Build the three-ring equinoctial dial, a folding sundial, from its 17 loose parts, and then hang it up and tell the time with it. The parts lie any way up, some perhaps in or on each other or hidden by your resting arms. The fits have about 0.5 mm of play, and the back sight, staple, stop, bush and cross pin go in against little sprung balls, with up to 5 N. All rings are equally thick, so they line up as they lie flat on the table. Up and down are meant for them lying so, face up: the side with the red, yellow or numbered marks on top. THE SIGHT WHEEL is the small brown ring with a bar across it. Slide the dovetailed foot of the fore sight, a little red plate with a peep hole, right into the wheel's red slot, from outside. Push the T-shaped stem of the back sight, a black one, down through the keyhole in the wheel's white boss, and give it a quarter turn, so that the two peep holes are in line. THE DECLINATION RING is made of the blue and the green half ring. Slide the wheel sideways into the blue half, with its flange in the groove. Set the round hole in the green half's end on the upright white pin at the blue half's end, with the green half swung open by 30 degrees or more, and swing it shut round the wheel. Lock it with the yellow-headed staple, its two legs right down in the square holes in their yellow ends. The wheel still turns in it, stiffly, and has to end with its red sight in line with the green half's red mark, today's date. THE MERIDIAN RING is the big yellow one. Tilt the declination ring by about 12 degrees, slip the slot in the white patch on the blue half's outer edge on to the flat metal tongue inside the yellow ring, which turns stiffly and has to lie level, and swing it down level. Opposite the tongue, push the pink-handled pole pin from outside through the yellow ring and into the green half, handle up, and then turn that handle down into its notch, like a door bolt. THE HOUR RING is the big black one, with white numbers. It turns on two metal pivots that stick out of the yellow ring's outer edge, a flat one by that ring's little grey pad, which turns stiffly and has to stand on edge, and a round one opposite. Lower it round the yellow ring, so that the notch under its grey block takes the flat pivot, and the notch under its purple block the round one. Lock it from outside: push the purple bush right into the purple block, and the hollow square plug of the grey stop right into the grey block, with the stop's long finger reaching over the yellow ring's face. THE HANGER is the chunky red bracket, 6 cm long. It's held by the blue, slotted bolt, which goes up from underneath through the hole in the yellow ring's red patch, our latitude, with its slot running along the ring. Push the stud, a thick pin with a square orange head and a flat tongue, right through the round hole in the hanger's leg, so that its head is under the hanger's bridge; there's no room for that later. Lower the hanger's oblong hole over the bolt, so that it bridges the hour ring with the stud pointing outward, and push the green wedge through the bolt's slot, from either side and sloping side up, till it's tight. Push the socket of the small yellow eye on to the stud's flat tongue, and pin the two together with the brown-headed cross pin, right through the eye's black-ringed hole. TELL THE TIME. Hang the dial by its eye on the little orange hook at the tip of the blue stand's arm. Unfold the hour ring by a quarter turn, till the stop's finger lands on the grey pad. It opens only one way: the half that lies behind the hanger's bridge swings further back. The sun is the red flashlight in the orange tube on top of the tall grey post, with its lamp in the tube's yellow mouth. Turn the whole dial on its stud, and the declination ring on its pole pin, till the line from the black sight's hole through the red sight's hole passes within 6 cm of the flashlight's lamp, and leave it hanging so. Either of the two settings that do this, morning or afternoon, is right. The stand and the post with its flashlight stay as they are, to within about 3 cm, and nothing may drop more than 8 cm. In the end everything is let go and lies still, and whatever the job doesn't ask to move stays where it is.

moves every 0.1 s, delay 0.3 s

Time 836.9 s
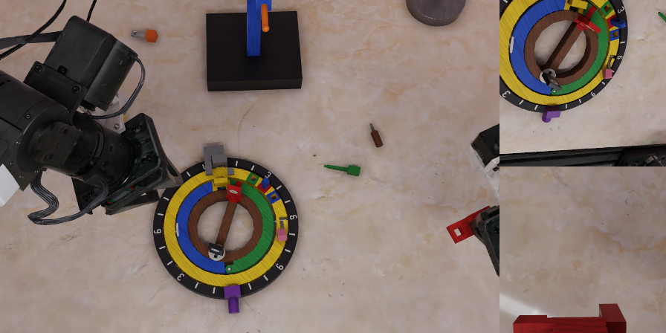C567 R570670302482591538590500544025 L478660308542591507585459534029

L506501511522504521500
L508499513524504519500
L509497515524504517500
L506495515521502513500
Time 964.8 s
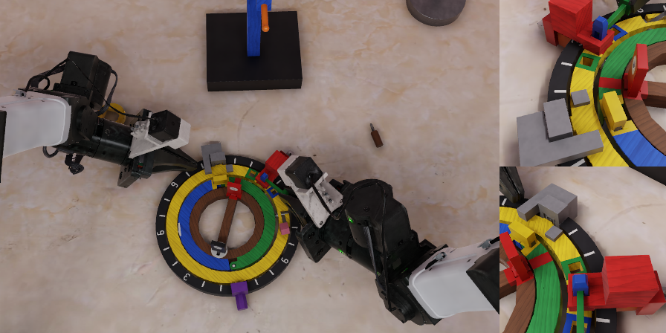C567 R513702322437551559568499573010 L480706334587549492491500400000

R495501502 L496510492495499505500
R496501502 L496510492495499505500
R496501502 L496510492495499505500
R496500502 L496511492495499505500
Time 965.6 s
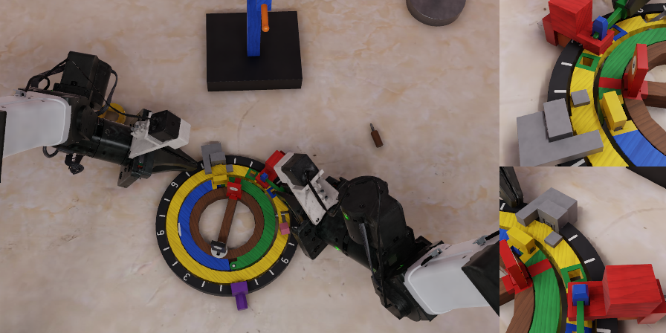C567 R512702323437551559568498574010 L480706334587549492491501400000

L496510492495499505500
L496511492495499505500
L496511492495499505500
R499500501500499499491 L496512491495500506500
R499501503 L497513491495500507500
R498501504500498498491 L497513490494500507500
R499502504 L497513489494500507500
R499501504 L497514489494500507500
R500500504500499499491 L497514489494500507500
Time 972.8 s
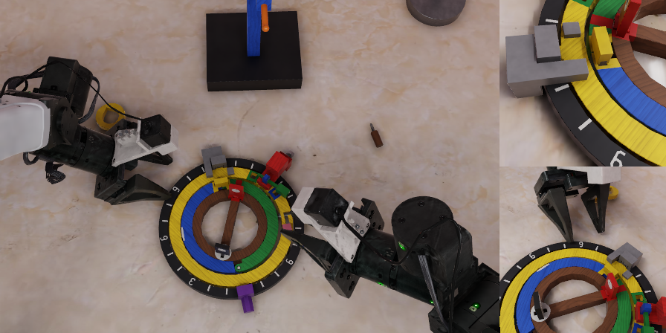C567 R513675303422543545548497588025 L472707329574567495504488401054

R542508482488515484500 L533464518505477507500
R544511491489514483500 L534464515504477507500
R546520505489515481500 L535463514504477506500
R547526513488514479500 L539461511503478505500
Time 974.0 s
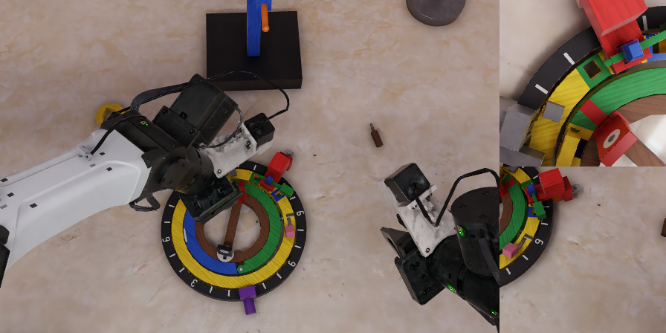C567 R544675302462574556580495560025 L491700324528594517553500415054

R526511494487501494500 L529475501500484501500
R524509495488502495500 L529476504501486499500
R520509493488501497500 L530476503501488498500
R515507491489500498500 L527478502500489497500
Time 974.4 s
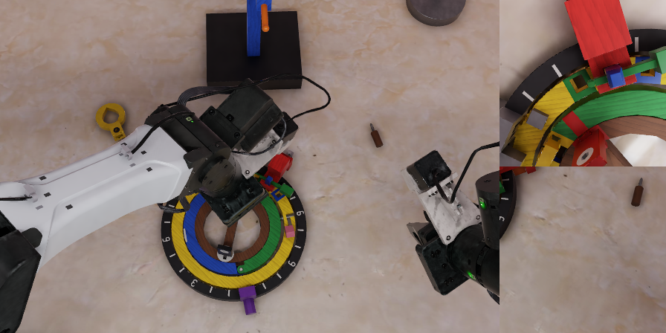C567 R554677304473580553584493553025 L496698323513597519563506423054

R516506492490501499500 L528478504500490496500
R513505492491500500500 L528479503501491495500
R509505492491499500500 L525480502501493494500
R506505492492498501500 L524481502501494493500
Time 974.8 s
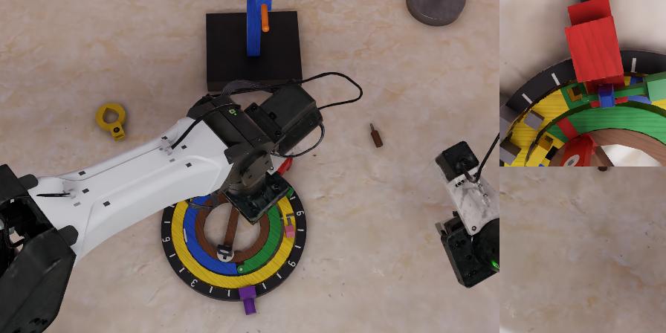C567 R563678305480585548588494547025 L500696323502598519570513430054

R504504493493498501500 L524481503501495492500
R504504493493499501500 L525481504502495491500
R504503494493499501500 L526482504502496490500
R504502494493499502500 L526482503502496490500
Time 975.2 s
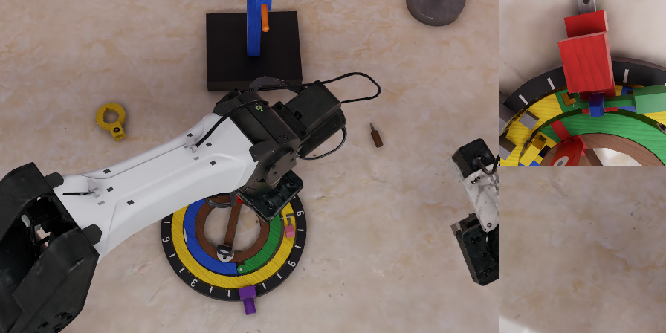C567 R568679304483588544590496543025 L502695322495598519573516433054

R502502494494498502500 L525483504502497490500
R498503494495497502500 L524483504502498489500
R496503494496497502500 L522483504502498489500
R495502494496497502500 L522483504502498488500
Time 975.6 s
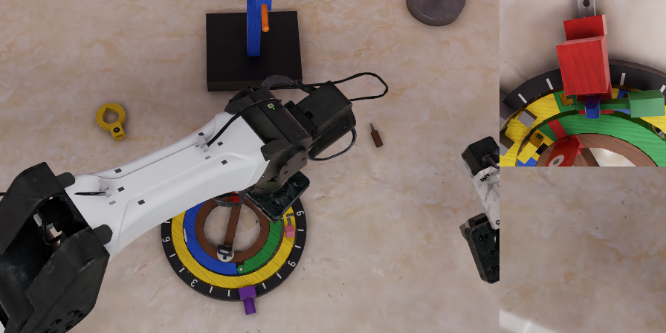C567 R571680304484589542591497541025 L504695322493598519574518435054

R495502494496497502500 L523483504502498488500
R495502494496497502500 L523483505502499488500
R496502495496497502500 L522485504501499489500
R497501497497498501500 L516490501500500491500
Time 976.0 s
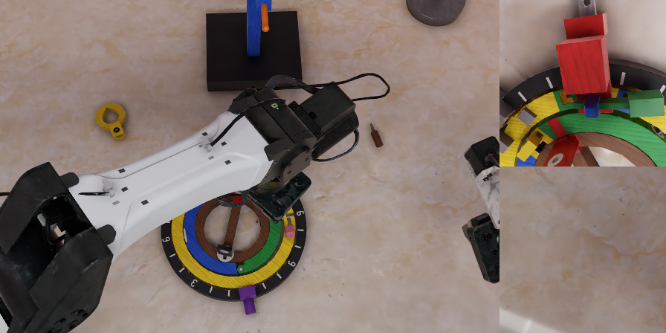C567 R571680304485590541591497541025 L504695322492598519575519436054

R498501498 L510494500500500494500
L505496499500500497500
L502496500
L501496500
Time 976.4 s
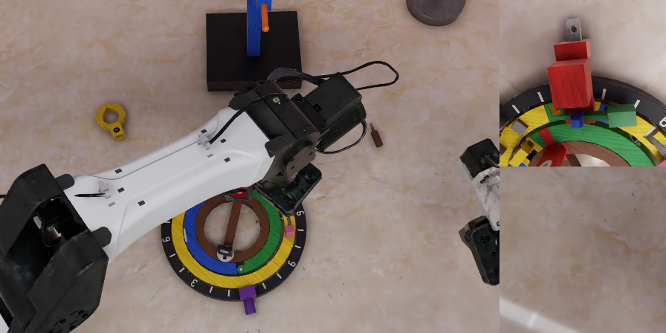C567 R570680303482591538590500543025 L508692323499598520577514437054

L500496501
L500496501
L500497501
L500497501
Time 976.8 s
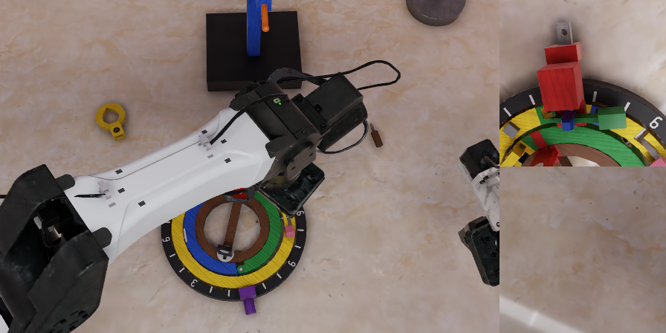C567 R570680302482591537590500543025 L509692323501598519577512437054

L500497501
L500497501
L500497501
L499497500
L499498500
L499498500
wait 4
L501508502501497500500
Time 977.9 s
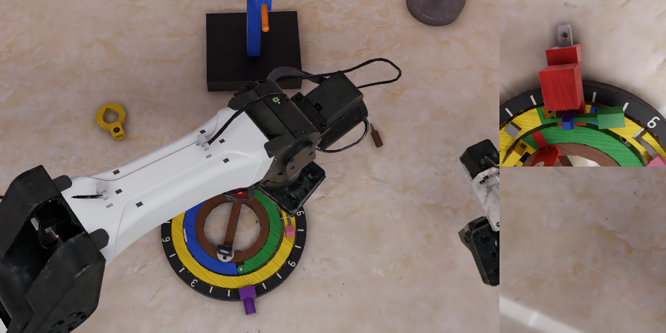C567 R570680302482591537590500543025 L509691323501598520577512437054

L504515504501493499500
L505522505501492499500
L504528504500492500500
L502532502499493502500
L500535502498494503500
L497536501497495504500
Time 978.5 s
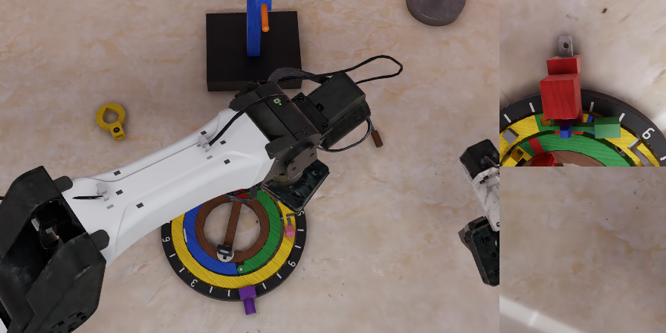C567 R570680302482591537590500543025 L511691324503597523580511441054

L495536501496496505500
L494534501496497505500
L494533501497498504500
L494531501497499504476
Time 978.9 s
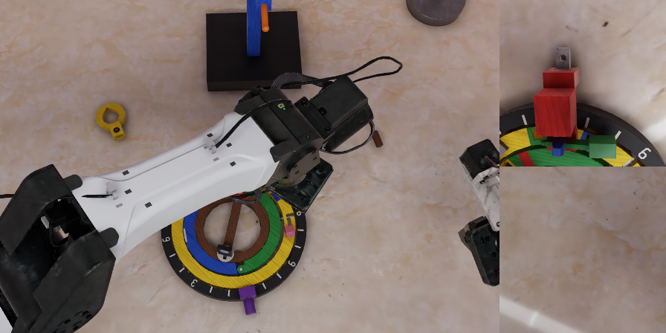C567 R570680302482591537590500543025 L513693325504597524583510446054

L493531501497499504476
L494528501497499504487
L494527499496499505500
L493526499496499505500
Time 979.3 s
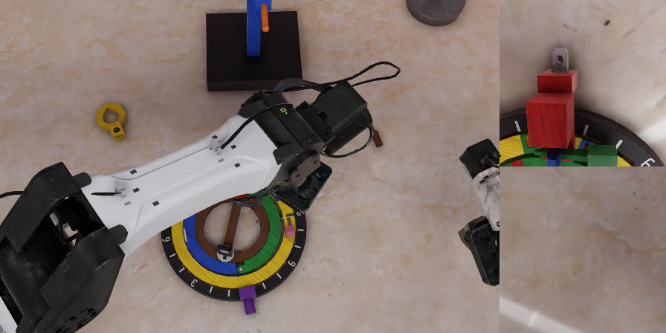C567 R570680303482591538590500543025 L513696325504597524584510446037

L493526498496499505500
L493524499496499505500
L493524499496499505500
L494521499497499504500
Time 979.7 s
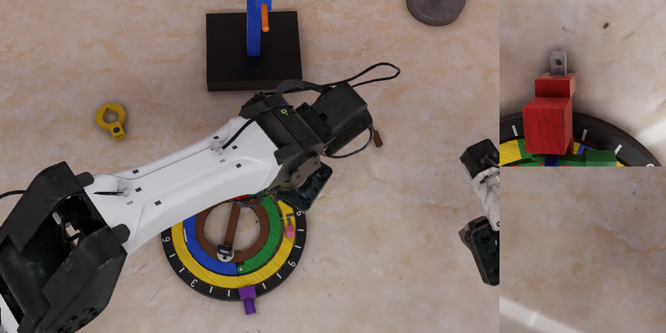C567 R570680303482591538590500543025 L513697325504597524584510446031

L495513500498499503500
L496507500
L496506500
L496506500
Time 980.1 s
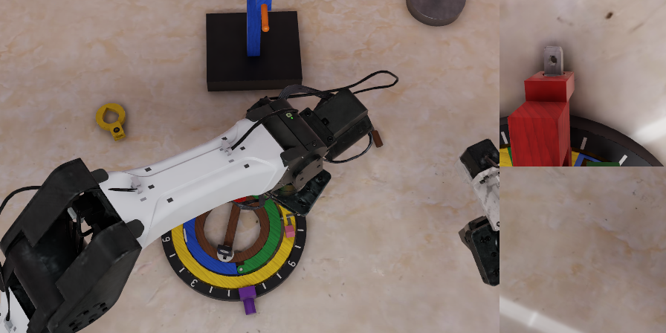C567 R570680303482591538590500543025 L512701325501598522583511446030

L496506500
L496506500
L496506500
L496506500
L496506500
L496506500
L496506500
L496506500
L496506500499500501525
L496506500499500501525
L495505500500500502514
L498497501
L497497501
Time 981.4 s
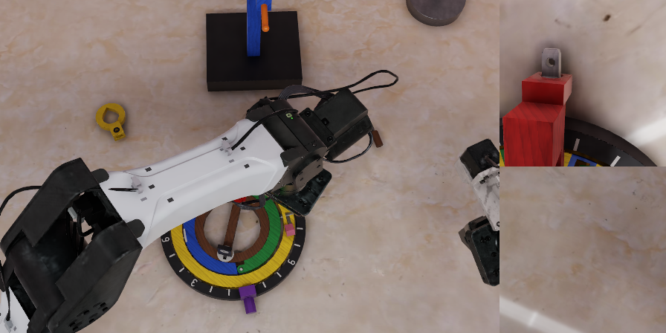C567 R570680303482591538590500543025 L513703325501598521584511446048

L497497501
L497492497
L496486494499501502500
L497476492
L497466490
L500458490501501500500
L505451493503501497500
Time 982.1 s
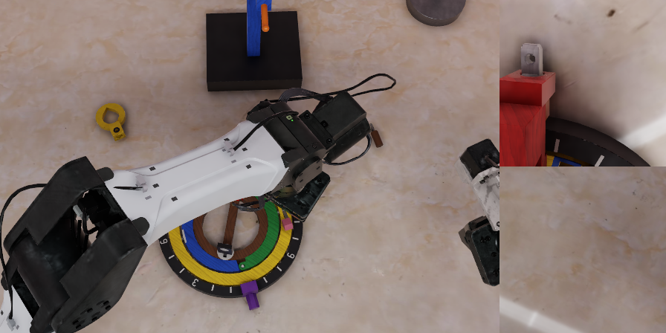C567 R570680303482591538590500543025 L512704325500598521584511446055

L509455495504501496500
L510458497504501494500
L511462498505501494500
L511465498504502493500
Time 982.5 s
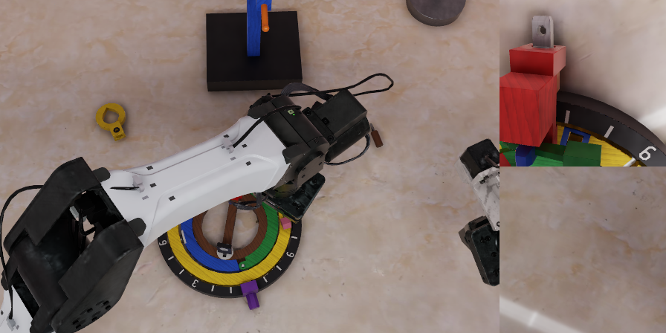C567 R570680303482591538590500543025 L509701323494598518583514447055

L512465498505502493500
L513465499505502493500
L512468499505502493500
L509475499504502494500
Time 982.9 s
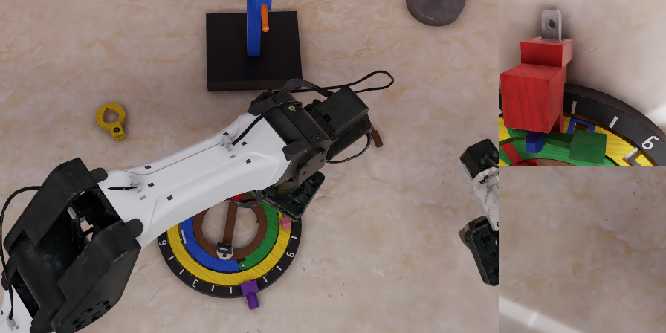C567 R570680303482591538590500543025 L508699323493598517584515447055

L504488498502501497500
hold
L500505499
L500506499
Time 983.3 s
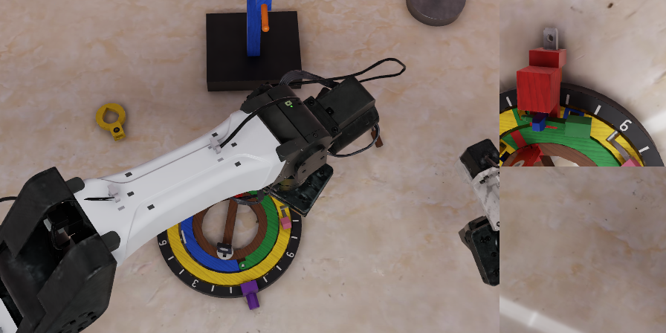C567 R570680303482591538590500543025 L511690323500598522584512447055

L500506499
L500505499
L500506499
L499506499
L499506499
L499505499
L499505499
L499502498503502498500
L499499498508504495500
L495490492514507491500
L496471492519509487500
L503461499520508485500
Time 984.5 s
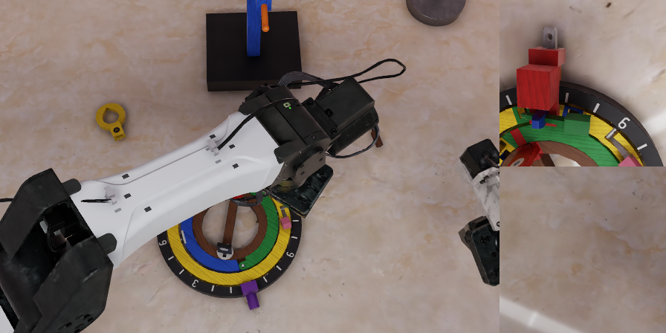C567 R570680303482591538590500543025 L511692322499598521583513446055

L507462504519507485500
L505473505517505488500
L499481501514505491500
L500480500513505492500
